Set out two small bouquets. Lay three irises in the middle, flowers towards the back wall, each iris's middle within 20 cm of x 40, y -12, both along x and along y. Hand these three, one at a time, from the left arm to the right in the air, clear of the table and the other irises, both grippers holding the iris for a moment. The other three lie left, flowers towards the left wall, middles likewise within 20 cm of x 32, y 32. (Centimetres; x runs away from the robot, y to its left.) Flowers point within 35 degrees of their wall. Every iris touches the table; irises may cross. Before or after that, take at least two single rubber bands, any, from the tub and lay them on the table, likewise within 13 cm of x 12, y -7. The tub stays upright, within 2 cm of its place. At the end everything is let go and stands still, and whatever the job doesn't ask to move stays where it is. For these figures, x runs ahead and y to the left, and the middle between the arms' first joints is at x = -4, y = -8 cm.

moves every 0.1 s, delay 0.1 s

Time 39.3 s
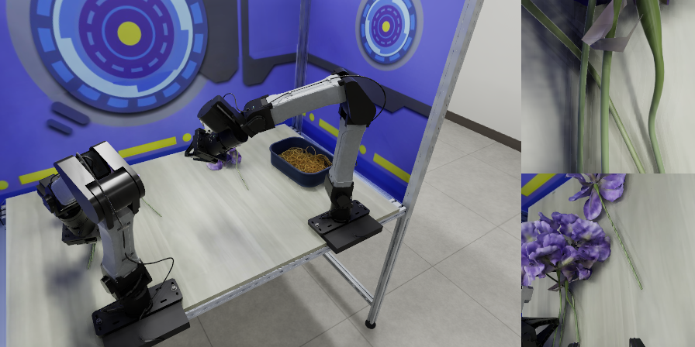C535 R454634459426556537567562541027 L390681421490592537597500526002

L495447506506501503499
L498447507507500502499
L501446507507499500499
L502447508507499500499
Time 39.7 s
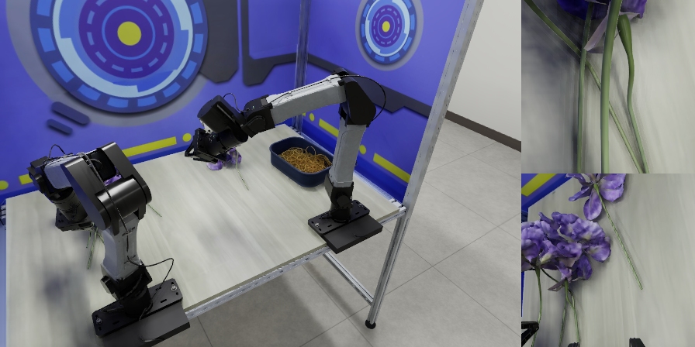C535 R454634459426556537567562541027 L391668421494593535596497526002

L508450516509497498499
L516454523509495495499
L517463522509495495499
L521471527509494495499
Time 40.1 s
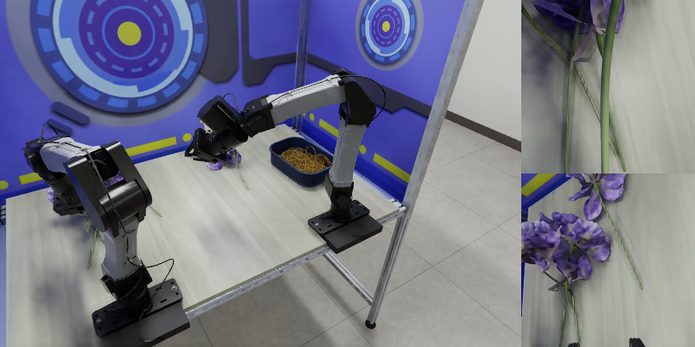C535 R454634459426556537567562541027 L394657423497593537595491529002

L527478530508494494499
L531479533508493493499
L530479535509492493499
L529480536509491492499
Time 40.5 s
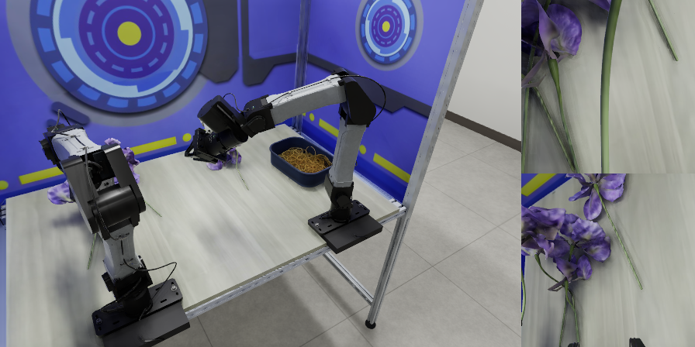C535 R454634459426556537567562541027 L403654432502592540593484532002

L530481536508491491499
L521484526506492493499
L521485526505492493499
L524484530506492493499
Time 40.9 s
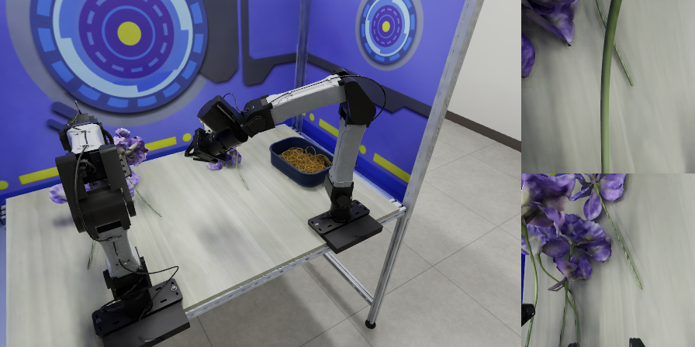C535 R454634459426556537567562541027 L412652441507590543590476536002

L529483536506492493499
L519486525505493495499
L519486525505492494499
L522485529505492494499
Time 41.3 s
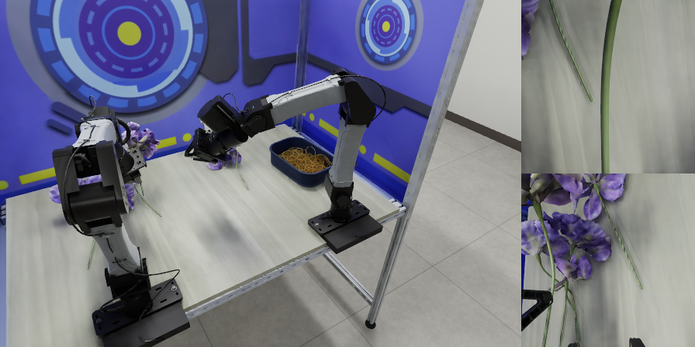C535 R454634459426556537567562541027 L421650449511588546586469540002

L529484535506493493499
L519485525505494494499
L517485523504493494499
L518484524505494495499
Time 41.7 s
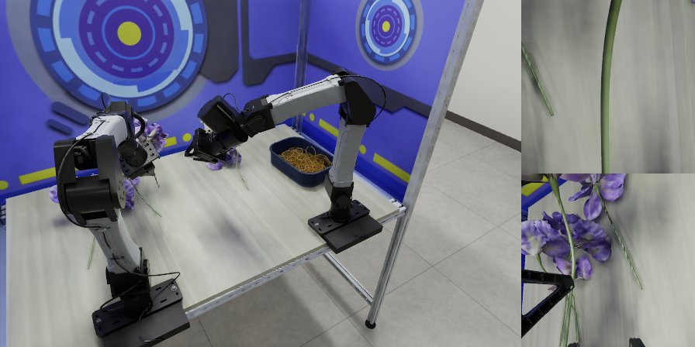C535 R454634459426556537567562541027 L428650457514587548582462544002

L520484526506495495499
L517486522505495496499
L512486517505496497499
L510486516505497498499
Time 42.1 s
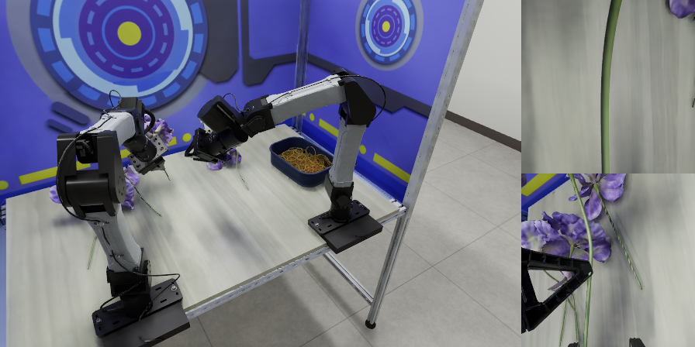C535 R454634459426556537567562541027 L434649463517585550578457546002

L509485515505497498499
L508485514505498499499
L508486513505498499499
L507485513505498499499
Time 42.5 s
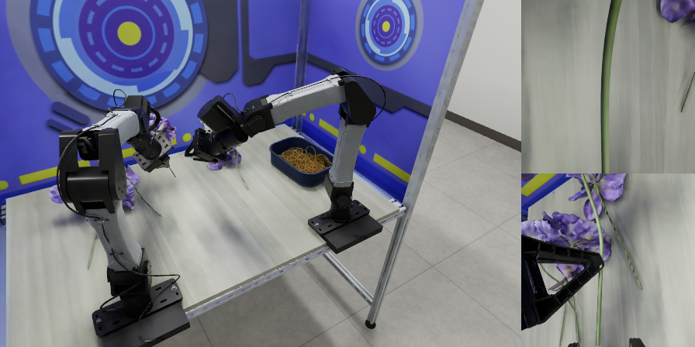C535 R454634459426556537567562541027 L437649466518585550575455548002

L507486513505498499499
L507486513505499499499
L505486510505499500499
L503486509505500500499
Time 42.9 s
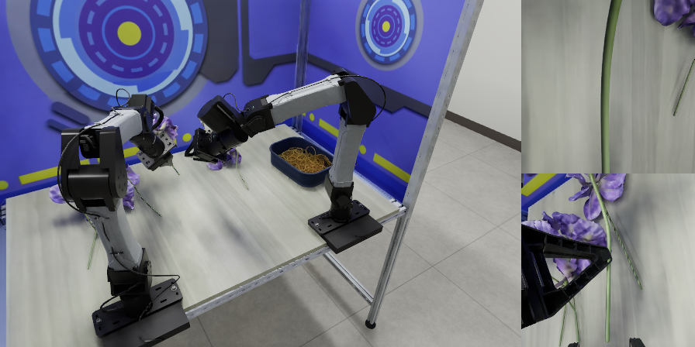C535 R454634459426556537567562541027 L439648468519584551574454549002

L502486508505500501499
L502486508506500501499
L502486507505500501499
L502487506505500501499
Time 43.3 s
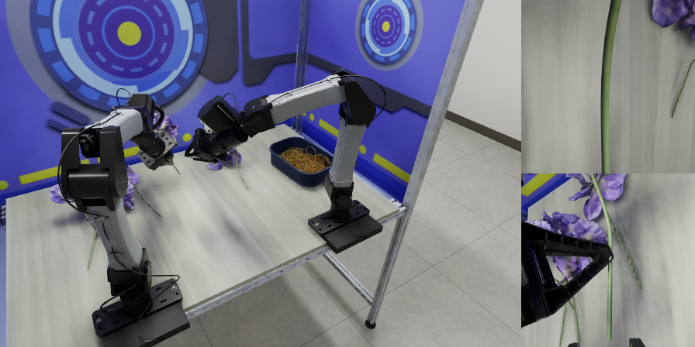C535 R454634459426556537567562541027 L439648469519584551573453550002

L502487505505500501499
L502487505505501501499
L502487505504501501499
L502487505505501501499
L502487506505501501499
L502487505505501501499
L502487505505501501499
L502487505505501501499
L502487505505501501499
L502487505505501501499
L502488505504501501499
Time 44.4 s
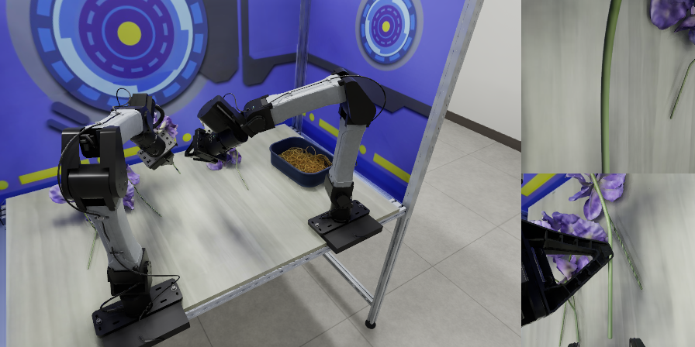C535 R454634459426556537567562541027 L439648469518583552573453549002

L501489503503500501499
L500492502
L500495501
L500495500
